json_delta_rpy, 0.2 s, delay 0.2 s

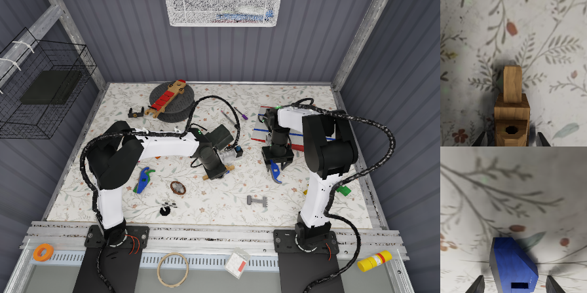R 262 -233 16, -25 -4 -97, 15 -99 0, 53. L 240 -20 17, 10 -25 -96, -91 -41 1, 42. Camera -189 -47 818, 56 3 -83, 3 -100 -1

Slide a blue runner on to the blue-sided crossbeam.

{"right": {"rotation": {"roll": -0.2, "pitch": 0.0, "yaw": -0.1}, "grip": 0.00}, "left": {"position": {"x": -0.4, "y": -0.1, "z": -0.4}, "grip": 0.00}}
